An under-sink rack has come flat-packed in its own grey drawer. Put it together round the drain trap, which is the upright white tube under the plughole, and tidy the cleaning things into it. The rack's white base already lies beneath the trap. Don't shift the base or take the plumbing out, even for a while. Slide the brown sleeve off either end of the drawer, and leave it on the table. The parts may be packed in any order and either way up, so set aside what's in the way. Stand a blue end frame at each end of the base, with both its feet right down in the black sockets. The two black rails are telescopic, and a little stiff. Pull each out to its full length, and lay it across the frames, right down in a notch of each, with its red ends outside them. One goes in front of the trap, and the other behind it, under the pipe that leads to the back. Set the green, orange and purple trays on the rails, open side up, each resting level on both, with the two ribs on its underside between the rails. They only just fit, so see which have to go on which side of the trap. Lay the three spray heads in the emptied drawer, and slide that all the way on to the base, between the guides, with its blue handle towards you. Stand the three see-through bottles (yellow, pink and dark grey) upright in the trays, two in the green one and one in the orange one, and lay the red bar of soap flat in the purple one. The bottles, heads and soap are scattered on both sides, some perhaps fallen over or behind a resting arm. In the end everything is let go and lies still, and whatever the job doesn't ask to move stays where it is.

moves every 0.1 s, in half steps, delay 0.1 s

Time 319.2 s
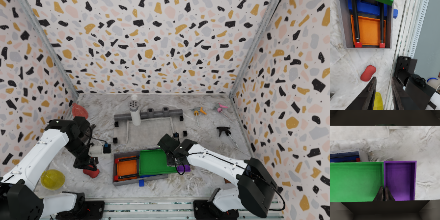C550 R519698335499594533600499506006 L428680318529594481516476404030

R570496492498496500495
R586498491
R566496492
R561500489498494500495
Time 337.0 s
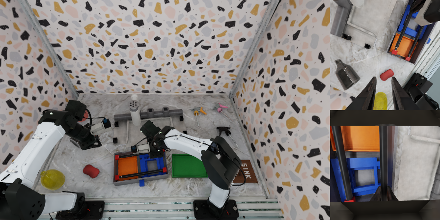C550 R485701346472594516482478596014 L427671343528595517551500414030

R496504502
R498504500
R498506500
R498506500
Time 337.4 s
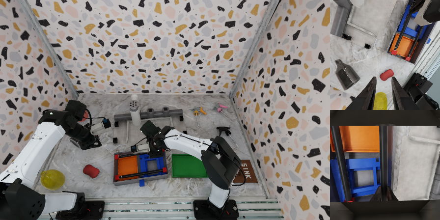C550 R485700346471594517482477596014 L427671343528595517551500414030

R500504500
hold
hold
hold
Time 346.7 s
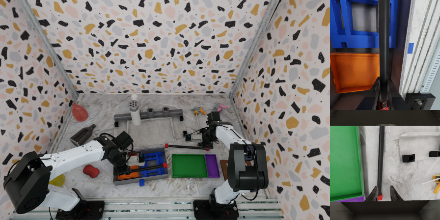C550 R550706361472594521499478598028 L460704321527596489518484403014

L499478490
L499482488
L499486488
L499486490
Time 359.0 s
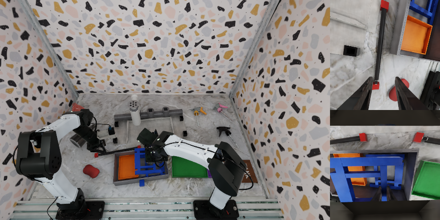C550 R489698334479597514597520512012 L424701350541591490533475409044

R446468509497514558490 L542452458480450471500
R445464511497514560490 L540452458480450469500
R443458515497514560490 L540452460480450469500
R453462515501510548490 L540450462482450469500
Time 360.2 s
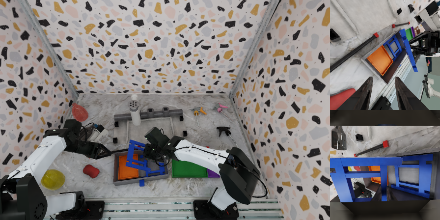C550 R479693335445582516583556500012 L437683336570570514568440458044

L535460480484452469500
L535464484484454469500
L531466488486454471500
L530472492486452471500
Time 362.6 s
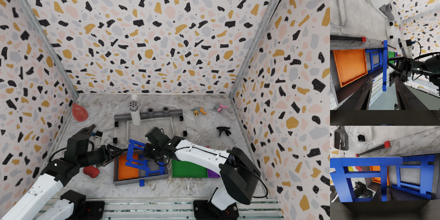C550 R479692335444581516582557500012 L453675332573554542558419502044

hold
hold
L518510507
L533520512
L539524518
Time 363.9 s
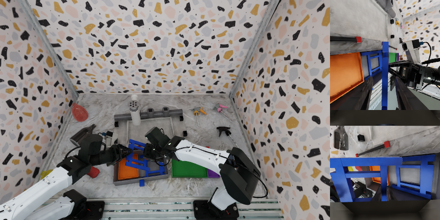C550 R479692335444581516582557500012 L462682336573554541559419502044

L509504512
L505502510
L502500506
L502502504
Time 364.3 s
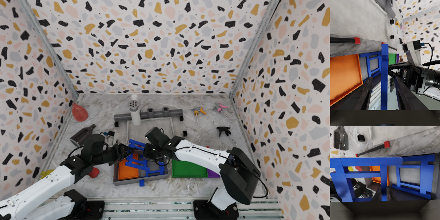C550 R479692335444581516582557500012 L463682337573554542559419501044

hold
L500504502498498502460
L500504502498498502460
L500502500498500500478
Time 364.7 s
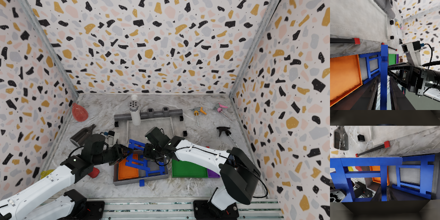C550 R479692335444581516582557499012 L464682337573554542559419501016

L500502500498500500491
L500502500498500502491
L500502500500500502491
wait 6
R500500502502500500523
R500500502502500500523
R500498502502500500519
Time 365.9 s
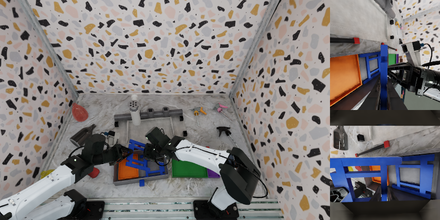C550 R479692335444581516582557499024 L464683337572555542559420503010

L500490502
R522478497 L489474521504500506491
R542456494 L478464537503500516491
R553440489 L473458548501498522491
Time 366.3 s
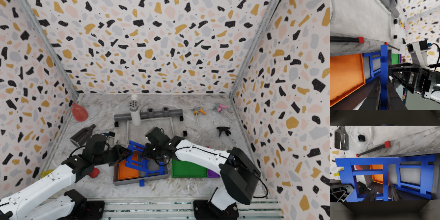C550 R479692335444581516582557499033 L463684338570559541563422504010

R568442498502500502500 L465460554502498528491
R578454506504500504500 L458474546498498532491
R579470510504500504500 L454482543496498534491
R583486509502500504500 L452482541496498534491
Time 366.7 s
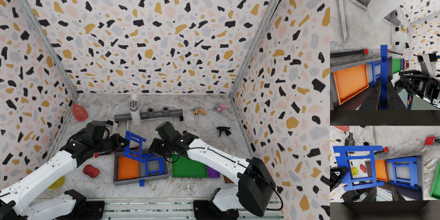C550 R489682338442578522580560499033 L458676347561566544572431504010

R583498509502498506500 L452482541494498536491
R577502510502498506500 L454482541494498534491
R577498510504496508500 L454484543494496536491
R573492512507494510500 L452488541494496536491
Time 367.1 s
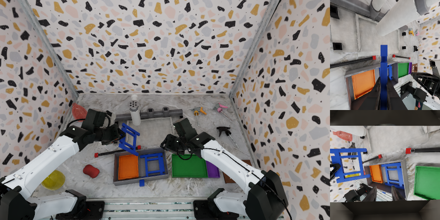C550 R503680343441575528578563496033 L453672355548576543583444506010

R569492512507494510500 L454490539494494536491
R540498498504492508500 L449496551494494540491
R511502485500488504500 L447500561495492546491
R495504478498488502500 L446514573495492550491
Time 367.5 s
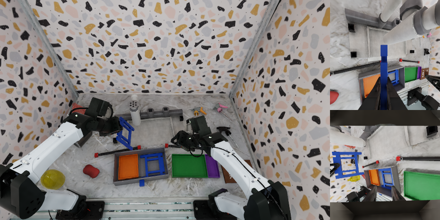C550 R514679348439572534575566496033 L448670364534584543591460507010

R493502482498490502500 L448524577495490550491
R495502484496492502500 L457524552494492538491
R495502484496492502500 L459528548496492540491
R497502486496494502500 L462526542496492540491
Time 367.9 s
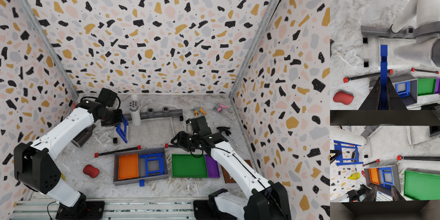C550 R514678347438571532575566499033 L444673375514590541598481510010

R499502490 L468520542498492536491
R500502494 L466522532497494526491
L465522520499496518491
L467518516499496512491
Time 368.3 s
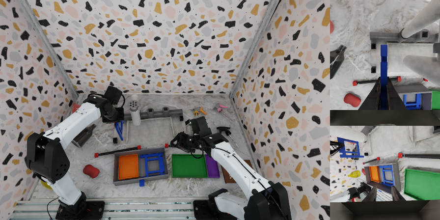C550 R514679345436571530574567499034 L440677381499591541599495512010

L469518516498496508491
L469522518498496506491
L471520518500496506491
L475520517500496506491
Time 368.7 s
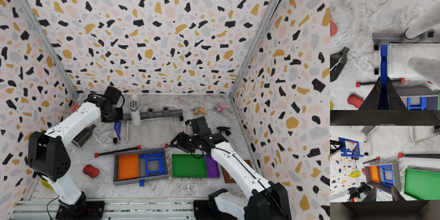C550 R514679345436571529574567499034 L438678383497591540599498512010

L477522515500496506491
L473526514498494506491
L474524509496494504491
L478520505496494504491
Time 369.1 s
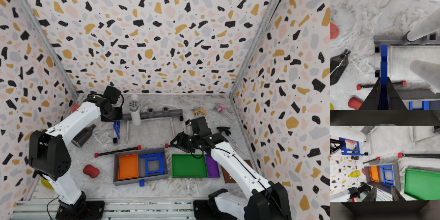C550 R514679345436571529574567499034 L436679385496591541599499511010

L482518503496496504491
L486516501
L486516501
L486516501498496502491
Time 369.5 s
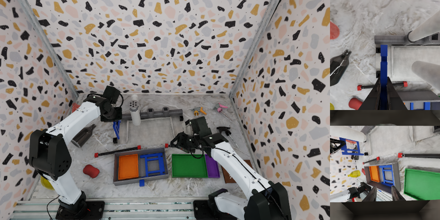C550 R514679345436571529574567499034 L436680385495591541599500511010

L486514501
L488510501
L494504502
hold
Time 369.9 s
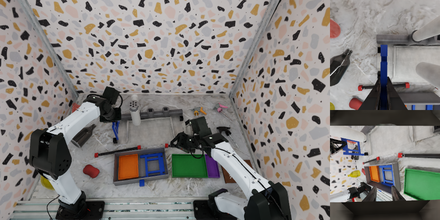C550 R514679345436571529574567499034 L434681385494591540599501513010

hold
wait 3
L492504500
L486506503
L482506505
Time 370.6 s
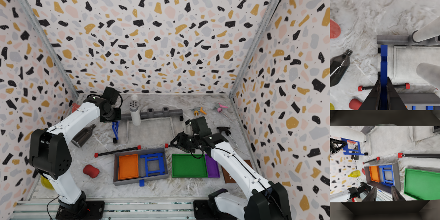C550 R514679345436571529574567499034 L433682385494591540599501513010

L488502505
L492500504
L492502504502500500491
L488504505
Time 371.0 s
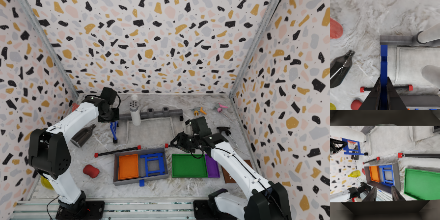C550 R514679345436571529574567499034 L431683386493591540599502514010

L486504505
L490500505
L498496504
L502494504
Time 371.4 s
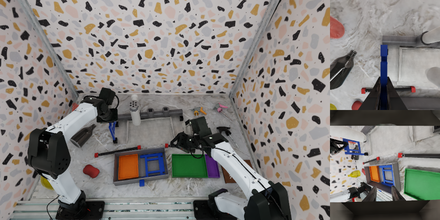C550 R514679345436571529574567499034 L428684386492591540599502515010

L504494502
L504494502
L504494502
L504494502
L504494502
L504494502
L504496502
L504494502
L504496502
L502496502
L502496502
L502496502
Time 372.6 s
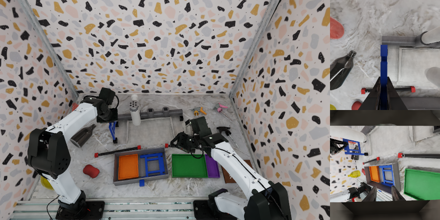C550 R514679345436571530574567499034 L429684387492591540599502514010

L500496502
L500496502
L500496502
L500496502
L500496500
L500496500
L500496500
L500496500
L500496500
L500496502
L506492504
L510488505
L510492501
L504502496
L501514490492500500491
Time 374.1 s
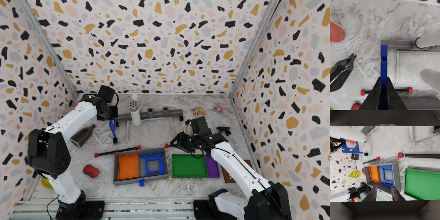C550 R514679345436571530574567499034 L429681389493590543599500514010

L501514488492500500491
L501514490492500500491
L501514490494500500491
L502512492
L502512494
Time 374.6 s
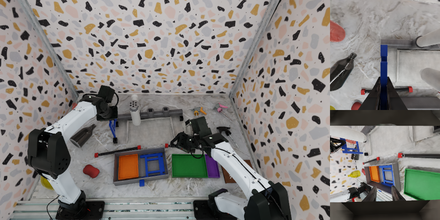C550 R514679345436571530574567499034 L429681388493590542599501514010

L502512494
L502510496
L502510496
L502510496
L500510496
L500508496
L498508498
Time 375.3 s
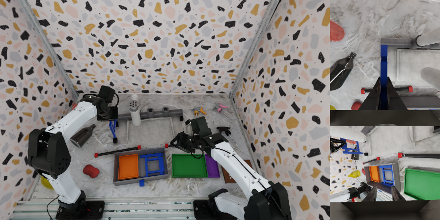C550 R514679345436571530574567499034 L429682388494591542599501514010

L500506498
hold
hold
hold
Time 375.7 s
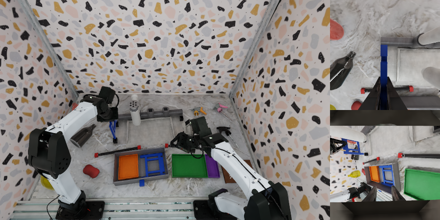C550 R514679345436571530574567499034 L429683387493591541599501514010

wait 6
L498498502
L496500500
L498506500
L498512500
L498514502
L498512504
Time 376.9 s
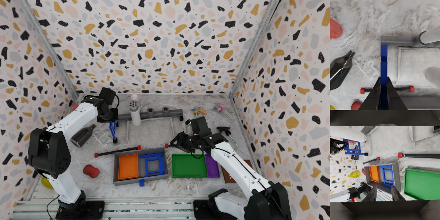C550 R514679345436571530574567499034 L429685387493592540599501514010

L498512506
L498514504
L498516504
L498522504
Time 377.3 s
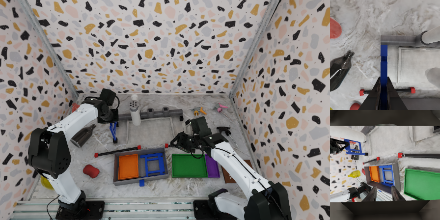C550 R514679345436571530574567499034 L429686387493591540599501514010

L498528504
L498534504
L498540504
L498544504
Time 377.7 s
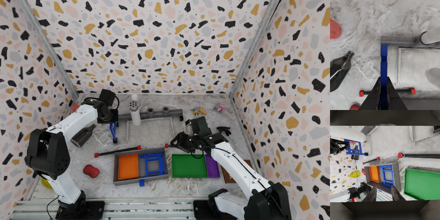C550 R514679345436571530574567499034 L429686387493590542599501514010

L500542502
L500542500
L500542498492500500491
L500540498492500500491
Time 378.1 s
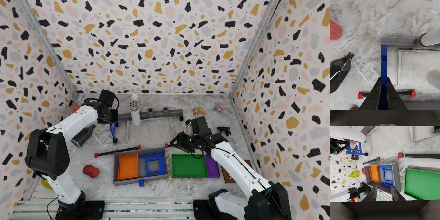C550 R514679345436571530574567499034 L429686388493590544599501515010

L500540498492500500491
L500540496492500500491
L500540496492500500491
L502540496492502500491
L502522496492502500491
L502504496492502500491
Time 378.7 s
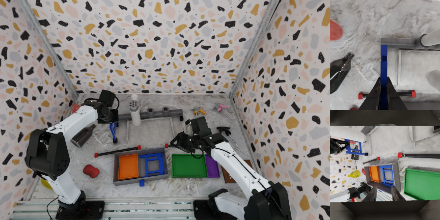C550 R514679345436571530574567499034 L429686388493589544599501515010

L502486496490502501491
L504468496492502500491
L500466494492502500491
L496472492
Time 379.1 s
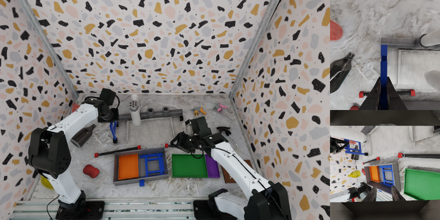C550 R514679345436571530574567499034 L429685388493590542599501515010

L496482492
L496488494
L496488498
L496486502
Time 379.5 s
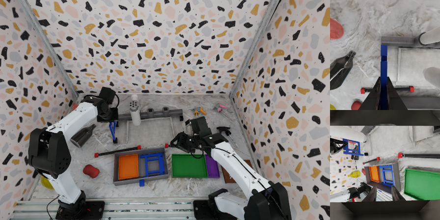C550 R514679345436571530574567499034 L429684387493591540599502515010

L496484504
L498486504
L498490502
hold
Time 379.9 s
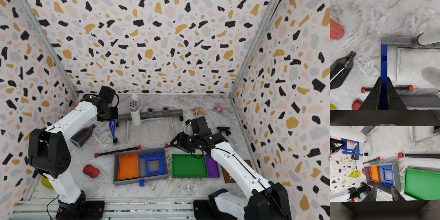C550 R514679345436571530574567499034 L429682387493591540599501514010

hold
hold
hold
hold
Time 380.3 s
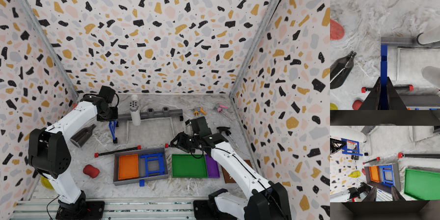C550 R514679345436571530574567499034 L429682387493591540599502514010

L498504500508500500491
L498510500516498501491
L498510500514498501491
L498496502514498501491
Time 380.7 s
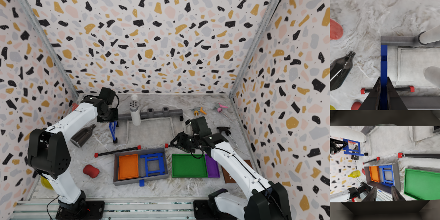C550 R514679345436571530574567499034 L429684387493591541599501513010

L494492506510498501491
L494492504508498502491
L494492502508498502491
L496492500508498504491
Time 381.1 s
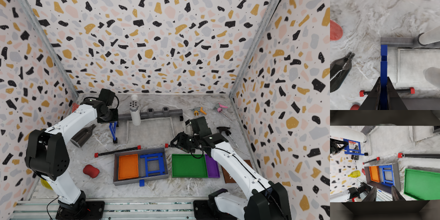C550 R514679345436571530574567499034 L429684387494590543599500513010

L496490500506498504491
L496490502
L498492502
L500496502
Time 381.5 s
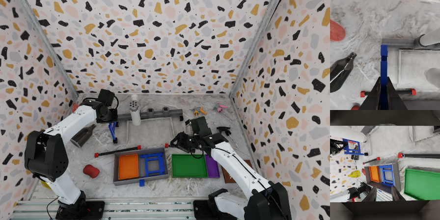C550 R514679345436571530574567499034 L428684387492589545599502514010

hold
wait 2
L506500500
L510500499
L508500500
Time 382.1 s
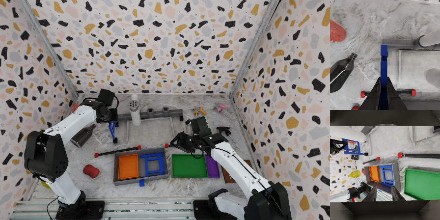C550 R514679345436571530574567499034 L428683387492588546599502514010

L504500500
hold
hold
hold
L498500502
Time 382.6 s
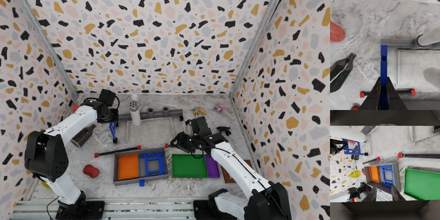C550 R514679345436571530574567499034 L429683387492588546599502514010

L496502502
L496508502
L498514502
L500520502
L498524502
L498528500
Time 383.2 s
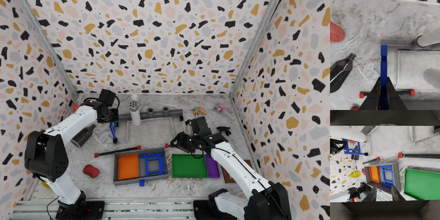C550 R514679345436571530574567499034 L429683387492588547599501514010

L498532500
L500534500
L500534500
L500534500
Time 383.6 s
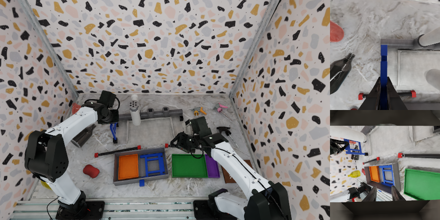C550 R514679345436571530574567499034 L429685387492588547599501514010

L500536500
L500542500
L500546500
L500546500
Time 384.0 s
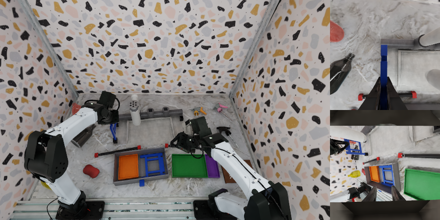C550 R514679345436571530574567499034 L429686387492588548599501514010

L500546500
L502546500
L502546500
L502546500494500500491
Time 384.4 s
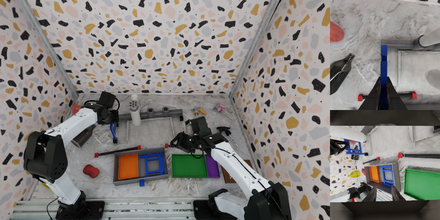C550 R514679345436571530574567499034 L429686387492587548599501514010

L500546500494500500491
L500544500494500500491
L500544500494500500491
L502528498494500500491
L502510498494502500491
L502494498494500500491
L502478498494500500491
L500478500494500498491
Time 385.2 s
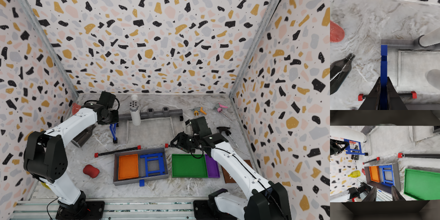C550 R514679345436571530574567499034 L429685387492587548599501515010

L496488498494500500491
L494506494492502500491
L498512492492502500491
L500510496494502500491
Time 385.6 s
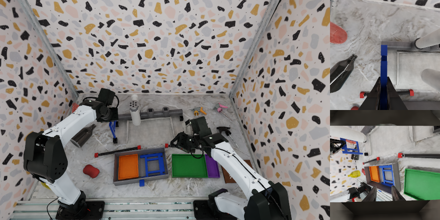C550 R514679345436571530574567499034 L429681388492587548599501515010

L500510498494502500491
L500508498
L500508498
L500508500
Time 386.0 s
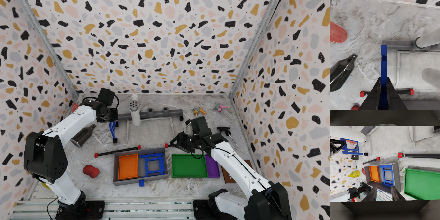C550 R514679345436571530574567499034 L429681387492588547599502515010

L500510500
L500510502
L500510500
L500508500
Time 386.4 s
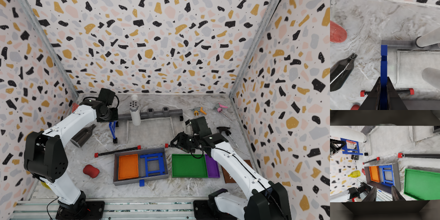C550 R514679345436571530574567499034 L429682387492588547599502514010

hold
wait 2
L498504500504500500491
L496508500506500500491
L496508498506500500491
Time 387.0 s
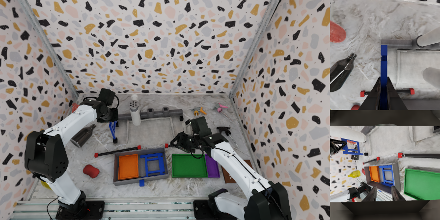C550 R514679345436571530574567499034 L429682387492588546599502514010

L496504498
L498492500508500500491
L500488502508500500491
L498490500506500500491
